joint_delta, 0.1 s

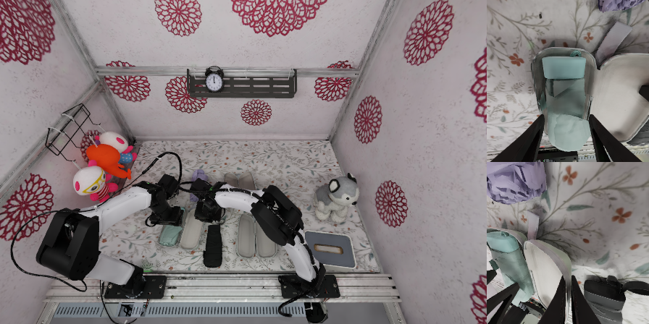R joints 54 122 88 -40 -12 60, 245 93 35, 2 35 -94, -6 -94 -35, 8. L joints -19 86 50 -53 2 -14, 222 218 54, 2 -3 -100, -11 -99 3, 66. Camera -140 -68 862, 65 -1 -76, 0 -100 0

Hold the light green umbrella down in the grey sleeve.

R500495502492500502494 L570423440541596572499
